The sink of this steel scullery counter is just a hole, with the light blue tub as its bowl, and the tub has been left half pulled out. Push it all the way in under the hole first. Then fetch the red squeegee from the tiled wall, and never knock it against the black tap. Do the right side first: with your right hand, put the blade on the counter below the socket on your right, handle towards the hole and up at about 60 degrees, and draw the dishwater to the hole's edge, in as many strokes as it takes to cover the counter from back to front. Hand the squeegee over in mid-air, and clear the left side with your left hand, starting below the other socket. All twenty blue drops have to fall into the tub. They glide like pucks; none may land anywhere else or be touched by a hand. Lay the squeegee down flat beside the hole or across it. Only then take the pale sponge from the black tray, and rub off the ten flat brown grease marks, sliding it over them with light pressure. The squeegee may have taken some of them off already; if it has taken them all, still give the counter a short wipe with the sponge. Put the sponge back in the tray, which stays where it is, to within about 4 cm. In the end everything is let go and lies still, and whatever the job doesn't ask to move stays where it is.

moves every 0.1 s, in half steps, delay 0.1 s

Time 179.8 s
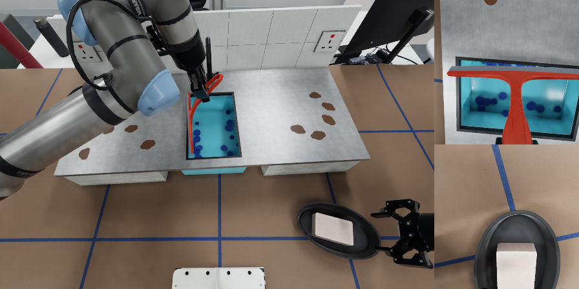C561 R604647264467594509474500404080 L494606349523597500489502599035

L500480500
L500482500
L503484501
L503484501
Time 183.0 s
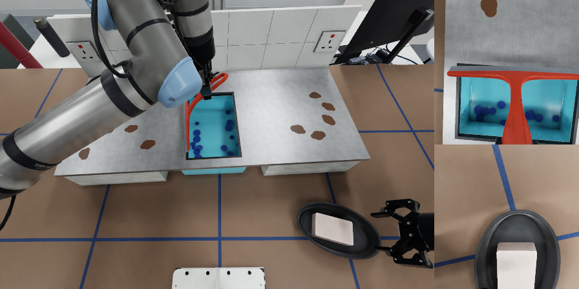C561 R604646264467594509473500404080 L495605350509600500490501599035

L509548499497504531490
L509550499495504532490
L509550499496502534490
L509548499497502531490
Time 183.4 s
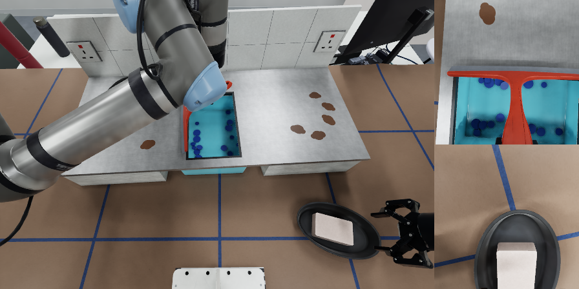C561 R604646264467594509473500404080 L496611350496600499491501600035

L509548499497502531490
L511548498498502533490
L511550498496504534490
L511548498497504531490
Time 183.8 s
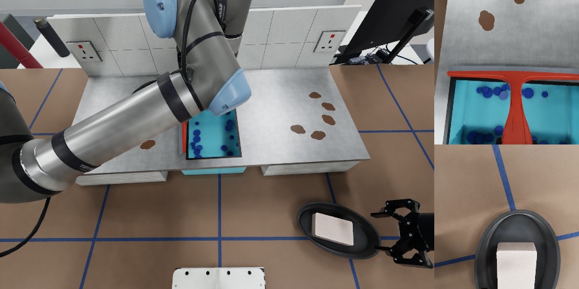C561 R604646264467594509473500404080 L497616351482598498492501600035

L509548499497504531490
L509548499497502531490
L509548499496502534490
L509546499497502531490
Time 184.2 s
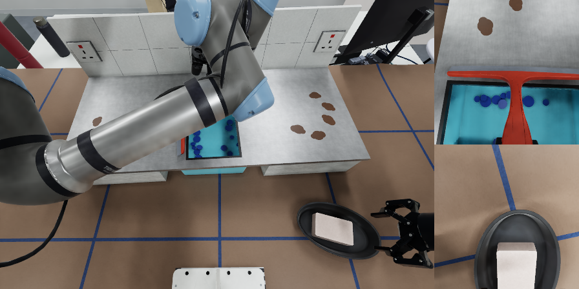C561 R604646264467594509473500404080 L498621351470595497493501600035

L511546498497502524490
L512548497498502516490
L512550497500502510490
L515550497
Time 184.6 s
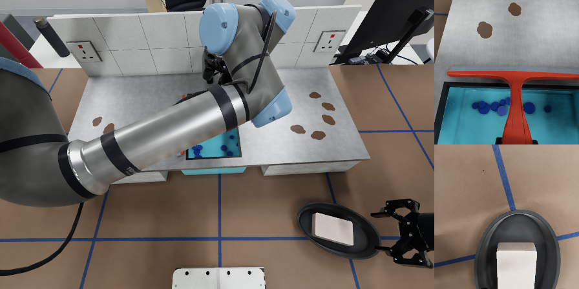C561 R604647264467594509473500404080 L499627351460591496493501600035

L514548495
L514548495
L512550497
L512552497
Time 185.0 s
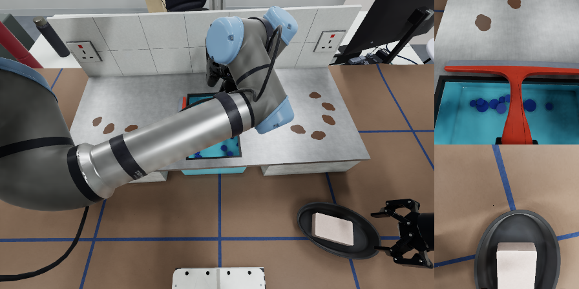C561 R604647264467594509473500404080 L500632351458591497494501600035

L511548498
L509544496
L508538497
L507528496498500501540
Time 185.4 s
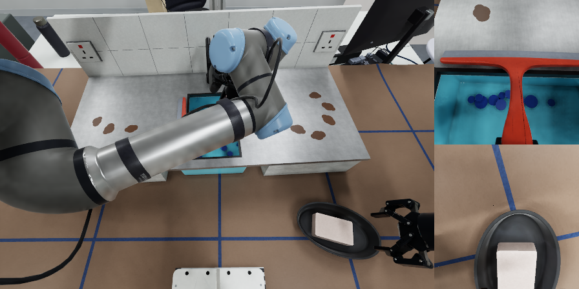C561 R604647264467594509473500404080 L502637351458591497494501600035

L505520497498500501540
L502514496498500501540
L502510496500500500540
L502508496499500498538
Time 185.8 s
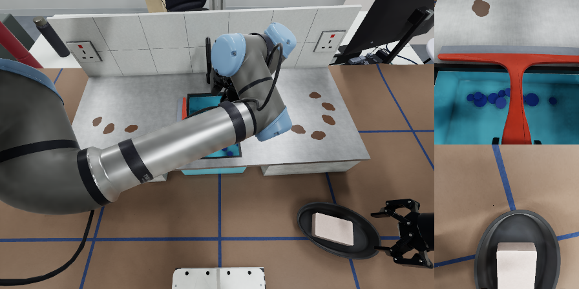C561 R604647264467594509473500404080 L502639351458591496494501600049

L502506496499500498524
L499504496500500500510
L499504496500500500505
L498504497
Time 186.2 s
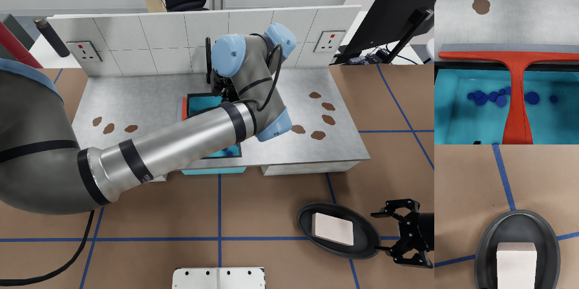C561 R604647264467594509473500404080 L503640351458591496494501600080

hold
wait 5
L504488502
L508476502
L514466503
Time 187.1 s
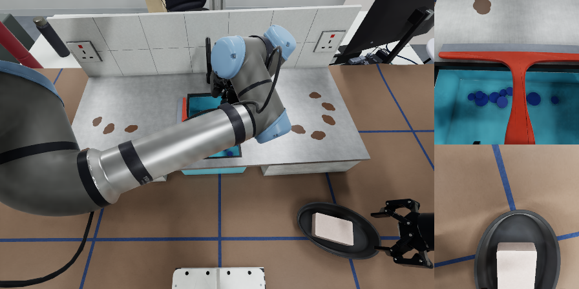C561 R604647264467594509473500404080 L502640350458591496494501600080

L518454505
L521450505
L519448506
L521448505
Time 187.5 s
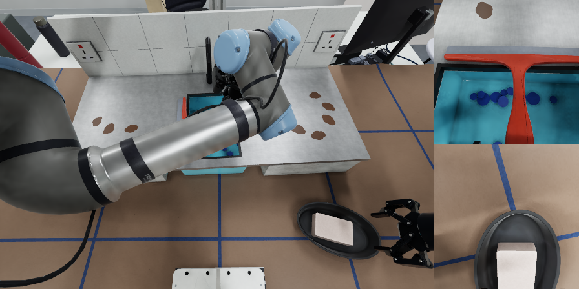C561 R604647264467594509473500404080 L504636350458591496494501600080

L521448505
L515458504
L505458504499500496500
L495458503500500493500
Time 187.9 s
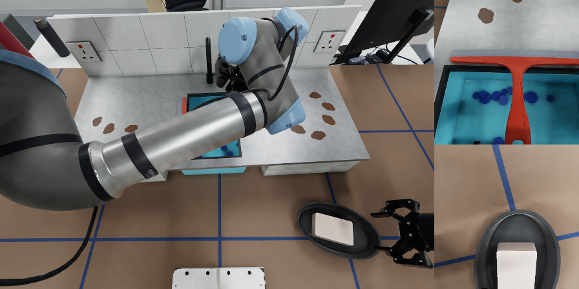C561 R604647264467594509473500404080 L506631351458591496494501600080

L488456503500500490500
L479458502500500490500
L477460501500500490500
L477460501499500488500
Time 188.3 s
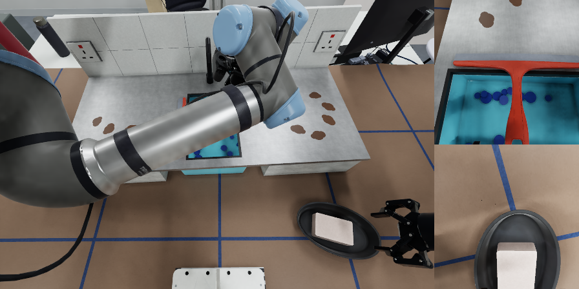C561 R604647264467594509473500404080 L505626351461592496494501600080

L475458502499500488500
L475458502499500488500
L475456502499500488500
L475460502499500488500
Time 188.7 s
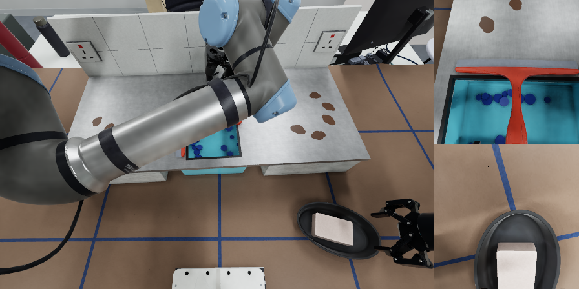C561 R604647264467594509473500404080 L502621350465594496494502600080

L481468501500500493500
L487478502
L492488503
L495492503
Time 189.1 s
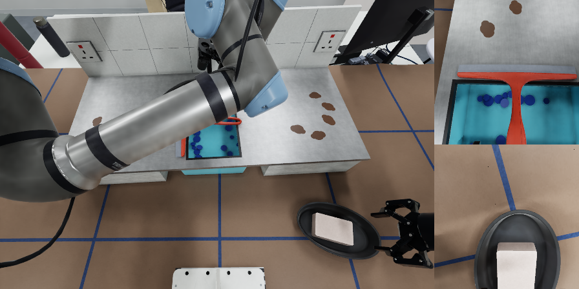C561 R604647264467594509473500404080 L500618350469595496494502600080

L497496502
L498498504
L498498504
hold
hold
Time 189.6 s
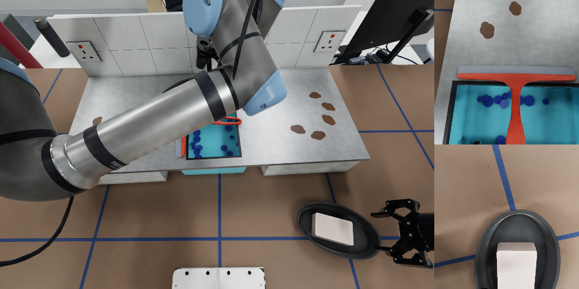C561 R604647264467594509473500404080 L500617351469595496494502600080

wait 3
R492532503
R473600511
R449664518
R440680519
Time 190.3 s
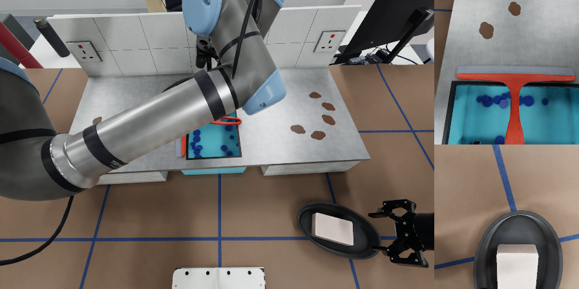C561 R603651265467594509473500404080 L500617351469595496494502600080

R449644513
R462594509
R478552503
R487524502
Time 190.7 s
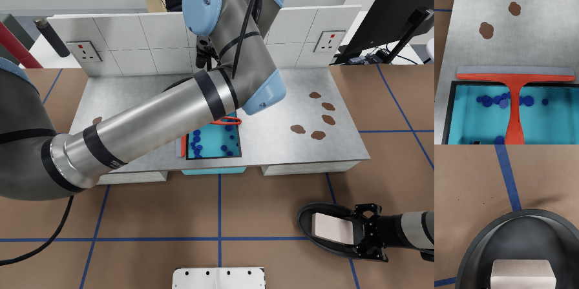C561 R597669267467594509473500404080 L500617351469595496494502600080

R493512500
R496504501
hold
hold
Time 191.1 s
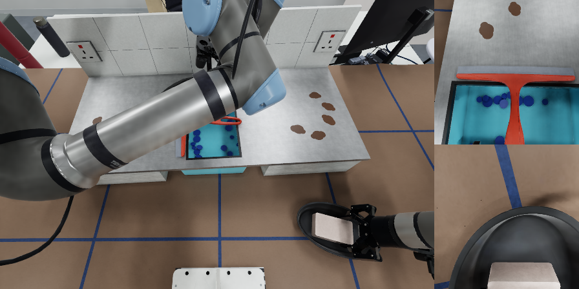C561 R596671267467594509473500404080 L500617351469595496494502600080

hold
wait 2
R502498499499502498460
R502498499500502500460
R502500499499502498460
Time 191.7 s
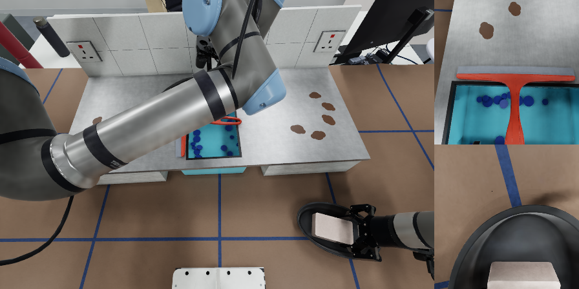C561 R596671267467594509473500404080 L500617351469595496494502600080

hold
R503502501500500500460
R503502501500500500460
R501500502500500500460
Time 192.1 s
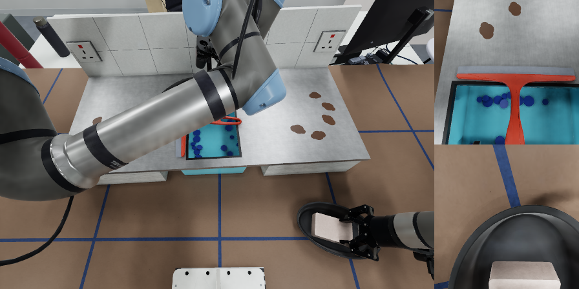C561 R596671267467594509473500404058 L500617351469595496494502600080

R500500500500500500460
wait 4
R501488502
R501476502
R500464500
R497456499
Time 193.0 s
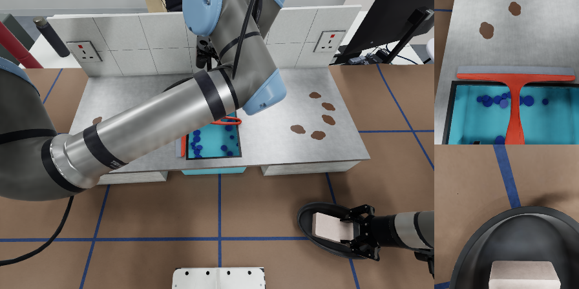C561 R596670267468594509472500404058 L500617351469595496494502600080

R497452499
R497450499
R497448499
R497448499
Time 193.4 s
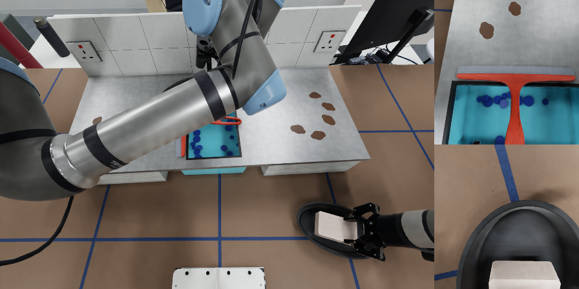C561 R596665267468594509472500404058 L500617351469595496494502600080

R497458499
R497470499
R497482499
R497490499
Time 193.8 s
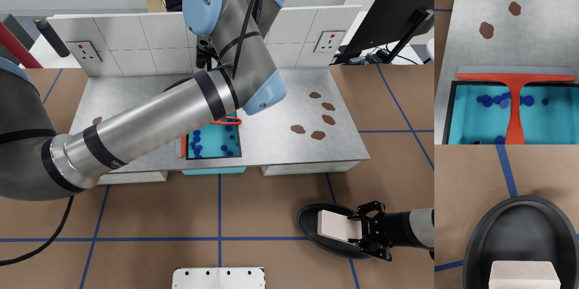C561 R596660267468594509472500404058 L500617351469595496494502600080

R497494499
R497496499
hold
hold
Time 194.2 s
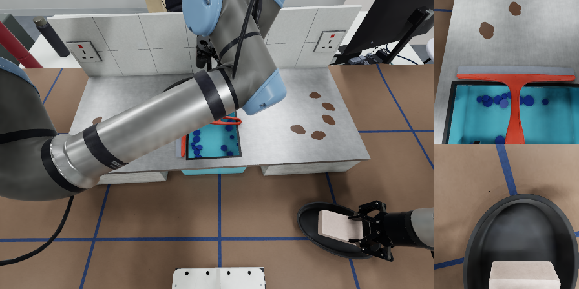C561 R596659267467594509473500404058 L500617351469595496494502600080

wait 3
R499500506
R495494521502496496490
R487484545505492494490
R480470574509488489490
R472450601512484485490
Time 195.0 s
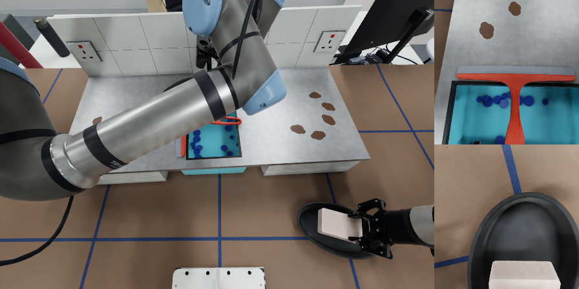C561 R596658269469594510474501403058 L500617351469595496494502600080

R472430626511480480490
R475406645511478478490
R481384658511478478490
R489360662511478478490
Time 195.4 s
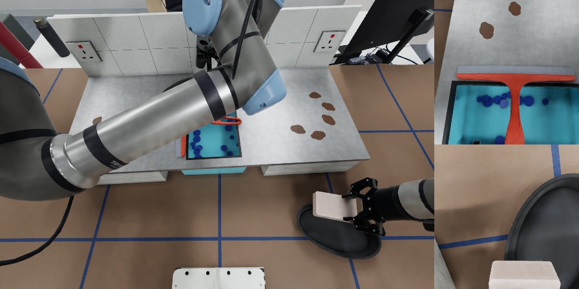C561 R593651283475596512482508402058 L500617351469595496494502600080

R500342657510478479490
R510330646508480480490
R517324629506482484490
R523328608504484485490
